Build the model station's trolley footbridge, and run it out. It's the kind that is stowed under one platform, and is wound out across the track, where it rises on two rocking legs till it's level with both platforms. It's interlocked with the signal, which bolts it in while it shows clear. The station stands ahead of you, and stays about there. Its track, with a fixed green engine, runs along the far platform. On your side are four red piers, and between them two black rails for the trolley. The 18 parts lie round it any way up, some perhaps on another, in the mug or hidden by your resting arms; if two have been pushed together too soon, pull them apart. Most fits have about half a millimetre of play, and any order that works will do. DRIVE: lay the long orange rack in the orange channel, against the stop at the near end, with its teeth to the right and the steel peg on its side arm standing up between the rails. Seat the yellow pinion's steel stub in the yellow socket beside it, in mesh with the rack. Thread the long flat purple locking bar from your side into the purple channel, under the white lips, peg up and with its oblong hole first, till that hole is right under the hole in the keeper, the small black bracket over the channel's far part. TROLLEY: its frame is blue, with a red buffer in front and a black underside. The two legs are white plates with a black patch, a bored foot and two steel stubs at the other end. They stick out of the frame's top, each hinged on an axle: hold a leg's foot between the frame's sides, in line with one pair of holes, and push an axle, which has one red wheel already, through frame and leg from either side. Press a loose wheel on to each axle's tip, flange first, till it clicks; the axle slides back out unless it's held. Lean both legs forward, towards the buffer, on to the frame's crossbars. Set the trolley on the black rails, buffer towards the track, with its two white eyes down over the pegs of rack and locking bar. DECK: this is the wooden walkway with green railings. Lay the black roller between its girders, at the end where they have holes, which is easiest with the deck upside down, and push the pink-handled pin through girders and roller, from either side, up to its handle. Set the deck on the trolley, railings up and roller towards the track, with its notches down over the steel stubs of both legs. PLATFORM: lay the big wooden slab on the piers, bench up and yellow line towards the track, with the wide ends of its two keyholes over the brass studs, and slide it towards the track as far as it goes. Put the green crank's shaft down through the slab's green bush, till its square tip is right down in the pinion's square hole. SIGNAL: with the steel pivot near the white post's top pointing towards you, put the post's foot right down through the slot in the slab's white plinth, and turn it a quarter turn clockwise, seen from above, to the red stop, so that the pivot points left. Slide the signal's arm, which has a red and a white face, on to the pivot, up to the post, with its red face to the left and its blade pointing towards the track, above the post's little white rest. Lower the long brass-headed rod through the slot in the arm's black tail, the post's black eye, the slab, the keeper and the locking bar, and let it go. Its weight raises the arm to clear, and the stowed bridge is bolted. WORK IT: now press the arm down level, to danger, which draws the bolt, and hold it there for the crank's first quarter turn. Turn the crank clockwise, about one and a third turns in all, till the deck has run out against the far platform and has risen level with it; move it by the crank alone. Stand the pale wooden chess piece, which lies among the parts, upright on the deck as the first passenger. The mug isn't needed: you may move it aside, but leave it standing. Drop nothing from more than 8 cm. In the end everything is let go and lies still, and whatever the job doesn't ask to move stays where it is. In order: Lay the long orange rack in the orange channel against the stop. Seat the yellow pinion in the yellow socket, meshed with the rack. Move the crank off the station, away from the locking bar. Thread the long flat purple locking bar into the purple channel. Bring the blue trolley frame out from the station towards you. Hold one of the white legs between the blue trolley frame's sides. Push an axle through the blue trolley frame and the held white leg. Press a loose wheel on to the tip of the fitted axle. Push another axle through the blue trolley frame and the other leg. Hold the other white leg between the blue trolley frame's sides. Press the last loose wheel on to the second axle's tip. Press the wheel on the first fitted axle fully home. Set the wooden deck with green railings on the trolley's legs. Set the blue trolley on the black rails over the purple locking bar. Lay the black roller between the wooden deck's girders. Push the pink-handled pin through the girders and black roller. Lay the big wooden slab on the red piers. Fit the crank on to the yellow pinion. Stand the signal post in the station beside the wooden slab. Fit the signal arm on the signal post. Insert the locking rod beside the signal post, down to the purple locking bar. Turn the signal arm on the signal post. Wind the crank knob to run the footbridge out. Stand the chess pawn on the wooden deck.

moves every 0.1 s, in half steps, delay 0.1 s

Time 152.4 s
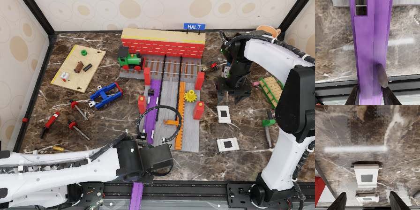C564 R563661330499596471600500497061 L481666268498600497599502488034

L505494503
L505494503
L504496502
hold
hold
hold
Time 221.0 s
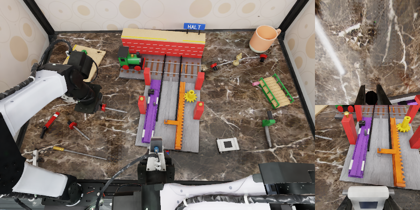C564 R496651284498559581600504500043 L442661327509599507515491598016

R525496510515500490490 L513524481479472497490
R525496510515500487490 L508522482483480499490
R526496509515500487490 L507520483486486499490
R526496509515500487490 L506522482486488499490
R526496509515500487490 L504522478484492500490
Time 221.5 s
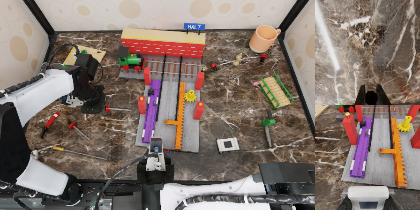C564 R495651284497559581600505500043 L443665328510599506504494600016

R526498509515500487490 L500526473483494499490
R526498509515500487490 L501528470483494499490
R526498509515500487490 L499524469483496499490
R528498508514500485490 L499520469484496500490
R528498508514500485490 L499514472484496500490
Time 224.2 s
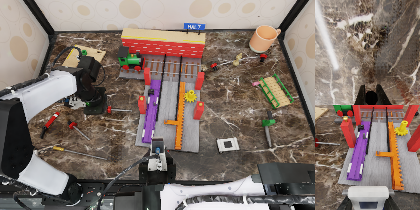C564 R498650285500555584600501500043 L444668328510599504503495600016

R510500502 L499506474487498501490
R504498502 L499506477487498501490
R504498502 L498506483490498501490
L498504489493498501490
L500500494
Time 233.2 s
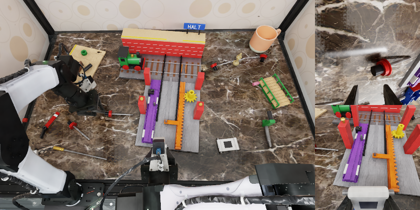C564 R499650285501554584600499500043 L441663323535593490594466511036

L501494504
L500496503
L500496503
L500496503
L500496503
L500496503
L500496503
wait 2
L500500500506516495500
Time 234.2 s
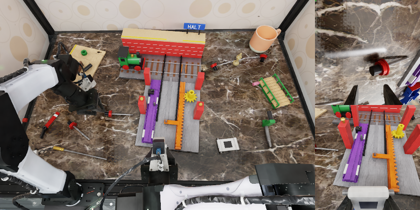C564 R499650285501554584600499500043 L441663324536593491593465511036

L498500501511530491500
L497500500516540488500
L497500500519546486500
L500500497521550484500
L502502496521552484500
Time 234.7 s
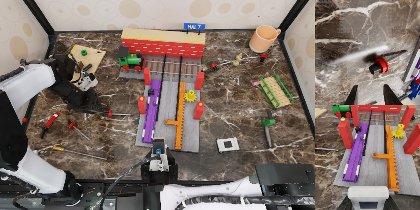C564 R499650285501554584600499500043 L440662324540591492591459488036

L503502497524552485500
L503502497525552483500
L502500499525552483500
L503502497525552483500
L503502497527552482500
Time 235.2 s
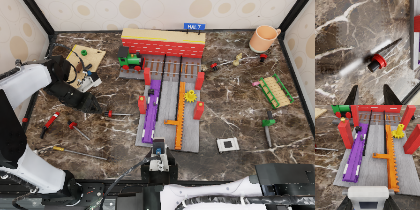C564 R499650285501554584600499500043 L439662325545589492578456456036

L504498499528550484500
L504498499530550482500
L504498499530550482500
L504498499530550482500
L504498499530548482500
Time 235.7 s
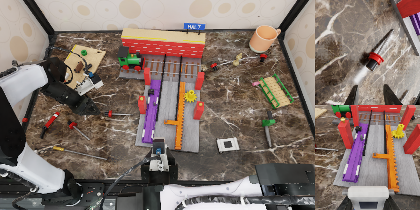C564 R499650285501554584600499500043 L438662325551586493558460429036

L504496499532548482500
L504494499532548482500
L504494499534546481500
L506496498534546481500
L506496498535546483500
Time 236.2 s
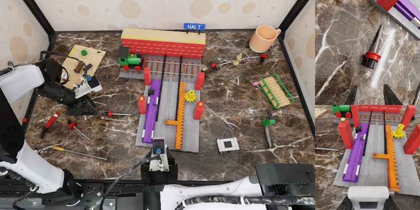C564 R499650285501554584600499500043 L437661326557582496532473409036

L506496498535546483500
L506496498535544483500
L506496498534542484500
L507494496529534485500
L507494496524528487500
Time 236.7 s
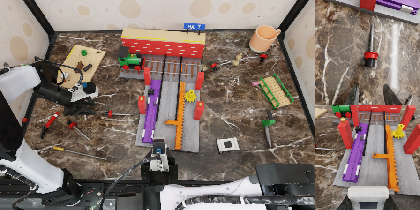C564 R499650285501554584600499500043 L436660327561579498506493400036

L509496495514518488500
L509498495506510492500
L510498494499506493500
L510500494498502494500
L510500494498502494500
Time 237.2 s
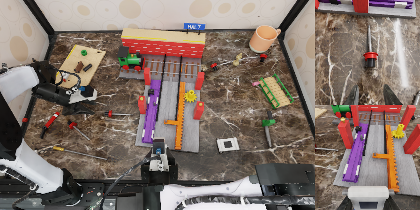C564 R499650285501554584600499500043 L436660327563578499498500400036

L509500492496500493500
L509500492495500494500
L509500492495500494500
L509500492495500494500
L509500492496500495500
L509500492496500495500
L508500493496500495500
L508500493495500494500
L508500493496500495500
L509500492495500494500
L509500492495498494500
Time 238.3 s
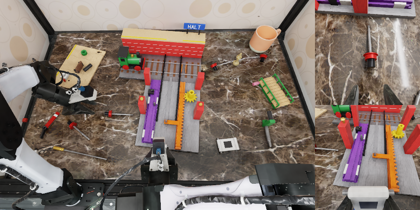C564 R499650285501554584600499500043 L436660327563577499498501400036

L509500492496498495500
L509500492495498494500
L509500492495498494500
L509500492495498494500
L509500492496498495500
L509500492496498495500
L508500493496498495500
L508500493496500495500
L506502492495500497500
L509506492495498497500
L512510492496498495500
L520520493496496495500
L529530494495496494500
L533536495496494495500
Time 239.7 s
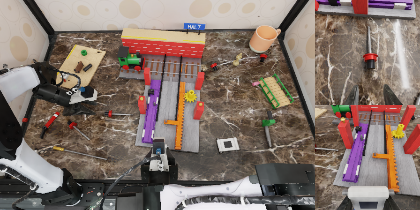C564 R499650285501554584600499500043 L437661326564577499499500400036

L534536500498496494500
L531530499499496496500
L527526503
L524522503
L525520502
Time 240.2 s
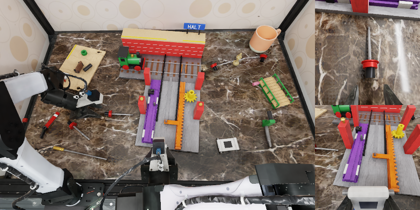C564 R499650285501554584600499500043 L441666326565576500501500400036

L524520500
L521518497
L520518496
L522518494
L519514494
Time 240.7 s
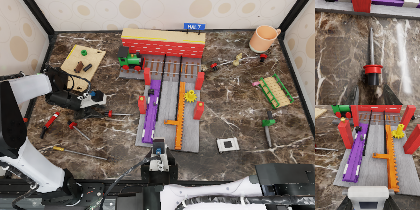C564 R499650285501554584600499500043 L443668327565576501501500400036

L516512494
L513508494
L513508494
L513506494
L512506492
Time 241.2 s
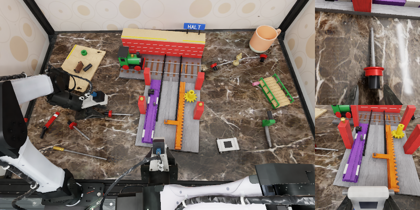C564 R499650285501553584600499500043 L444669327565576501501500400036

L512506492
L513506491
L513506491
L512506492
L512506492
L513506491
L513506491
L513506491
L512506492
L512506492
L510506494
L509506495
L509506495
L509506495
L509504495
L506504495
L503502497
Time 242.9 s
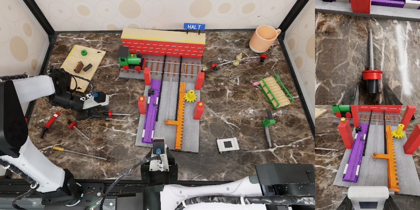C564 R499650285501553584600499500043 L445670326566575500501499400036

hold
hold
L502500499499500498464
L502500499499500498464
L502500499500500500485
L502500499500500500485
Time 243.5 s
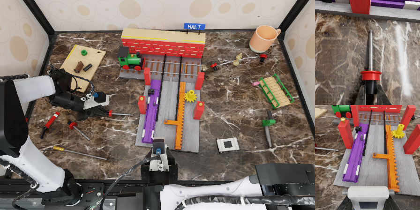C564 R499650285501553584600499500043 L445670326566575500501499400016

L500500500500500500485
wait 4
R499506496 L500490500
R499512493500498503490 L500482500
R499518490 L503462495
R501522489501498504490 L505442490499500498490
R499516493502500506490 L517436467495500497490
R496512495501500507490 L528438447490500495490
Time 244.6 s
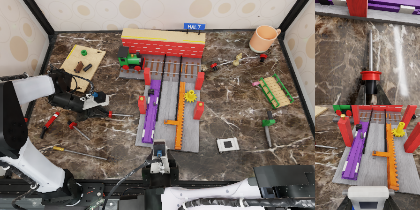C564 R499652284499553585600499501043 L446666324566575499501497400016

R494506500 L530454443489500494490
R496504501 L533470429482498492490
R497504500 L534480423481496490490
R498504501 L539480413480496489490
L528478438486496491490
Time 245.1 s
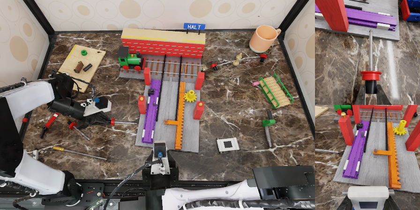C564 R499653283498554584600501501043 L452663310569572491501487401016

L525478441486496491490
L524482437484496490490
L531486417481498490490
L524484439485498492490
L521484439485496492490
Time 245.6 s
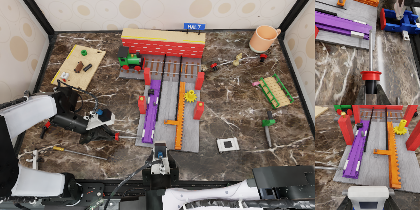C564 R499653283498554584600501501043 L457662297572567484500476403016

L518486442485496492490
L519490433483498493490
L518488442486498493490
L513488463490498495490
L511492470490496495490
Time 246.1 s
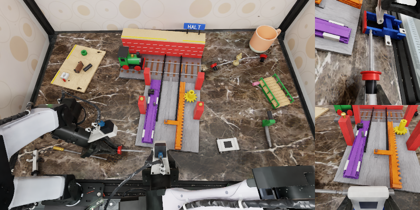C564 R499653283498553585600502501043 L460662286574564479501468405016

L509496474492498497490
L508500472493498495490
L507500478
L507498483499498496490
L506498489
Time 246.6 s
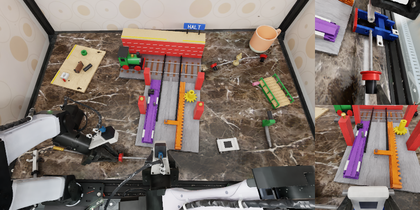C564 R499653283498553585600502501043 L461663281575562475501462408016

L506502495
L504506499
L503504503
L504500505
L503498503
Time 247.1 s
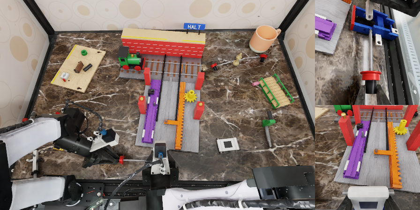C564 R499653283498553585600502501043 L461665280575562476501462407016

L503496500
L503496500
L503494500
L503494500
L503494500
L503494500
L503494500
L503496500
L502496499
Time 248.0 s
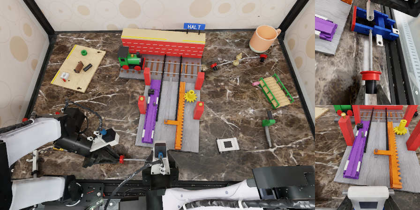C564 R499653283498553585600502501043 L461665280575561476501462407016

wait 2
R500502500500500494490 L502504499
R499502498499500490490 L502510499502498499490
R499502498501500489490 L502512499
R496498498499500490490 L501514502
R493496498499500490490 L503516503503496500490
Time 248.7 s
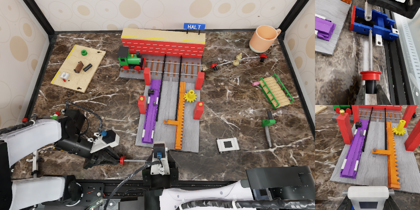C564 R499655284501553585600497501043 L462666279576561477502463407016

R493494498501500492490 L503516503
R493496498499500490490 L501516502503496500490
R496496498501500489490 L502516506506496500490
R496496498499500490490 L502514506
R496496498499502490490 L502510506
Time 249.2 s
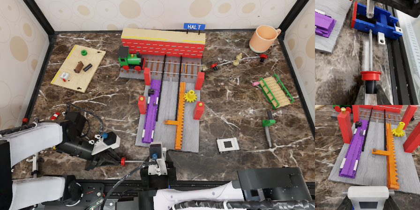C564 R499655283504552585600491501043 L462669279576561479504463407016

R495496497499502487490 L501506507
R495500497499500487490 L500504506
R497502497498500486490 L500502503
R500506497499500490490
R499510496498500494490
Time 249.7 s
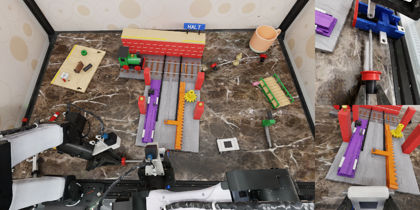C564 R498656283508551585599484501043 L462669279576561480504464407016

R497508497
R497504497
R497504497
R497504497
R497504497
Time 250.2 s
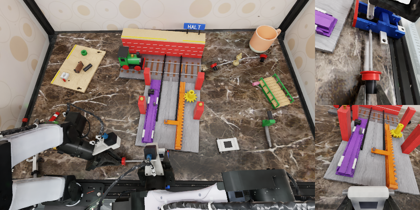C564 R498656283508551586599483501043 L462669279576561480504464407016

R497504497
R497504497
R497504497
R497502497
R497502497
hold
R497500497
R497500497
R497500497
hold
R497500497
hold
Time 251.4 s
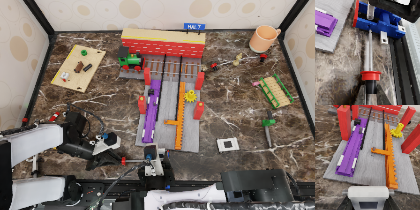C564 R498657283509551585598482501043 L462669279576561480504465407016

hold
hold
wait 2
R494500500
R489498502
R487500503
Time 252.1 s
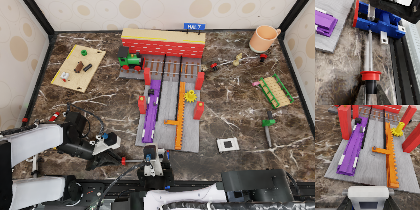C564 R497657283508552585599484501043 L462669279576561480504465407016

R494500502500500503490
R503502503501500507490
R505502503501500513490
R508502503502500517490
R508496503501502520490
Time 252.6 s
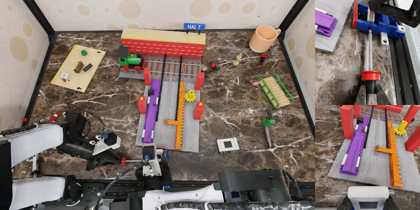C564 R497658283507553585599486501043 L462669279576561480504465407016

R507490502501502523490
R505490503501500523490
R507490502501502526490
R504494502503502521490
R501500502502500517490
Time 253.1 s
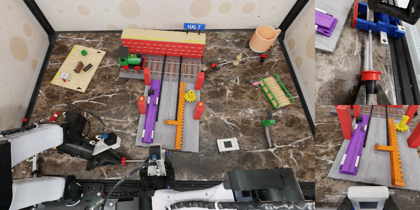C564 R498659283502553584600495501043 L462669279576561480504465407016

R501500502503500513490
R501502502502500511490
R500502503502500509490
R501502502502500509490
R501500502504500507490
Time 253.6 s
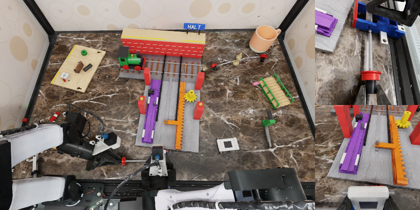C564 R498661283500554584600498501043 L462669279576561480504465407016

R501498502502500506490
R501496502502500506490
R501496502502500506490
R501496502502500506490
R503496503
R503496503
R503496503
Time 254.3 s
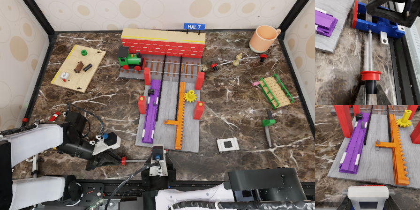C564 R498661283500554584600499501043 L462669279576561480504465407016

R503494503
R503494503
R503494503
R503494503
R503494503
R503494503
R501492502
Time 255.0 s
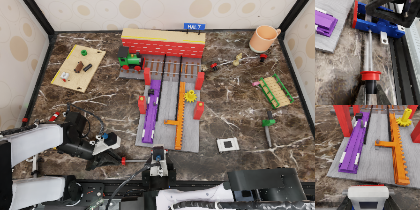C564 R498662283499554584600500501043 L462669279576561480504465407016

R501490502
R501490502
R501492502
R501492502
R501492502
R501492502
R500492503
R500492503
R501494502
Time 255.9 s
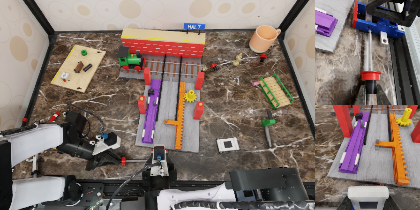C564 R498662283499554584600501501043 L462669279576561480504465407016

R501494502
R501494502
R500494503 L503502497500498500490
R500494503503496500490 L506506498500496500490
R500494503503494500490 L509506498
R498494504503492500490 L511504504504496499490
R497494503504494499490 L514500507504496499490
